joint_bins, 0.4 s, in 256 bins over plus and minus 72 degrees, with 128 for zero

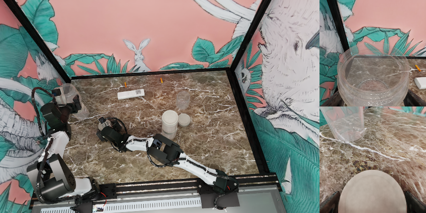R joints 65 156 118 12 23 12, 362 291 13, 71 56 -43, 62 -79 -2, 89. L joints 18 84 48 20 17 4, 439 425 224, 96 6 -27, 7 -100 1, 82. Camera -82 -28 992, 49 -1 -87, -6 -100 -2

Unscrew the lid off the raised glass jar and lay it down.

128 109 118 119 129 129 255 128 128 128 128 128 128 185
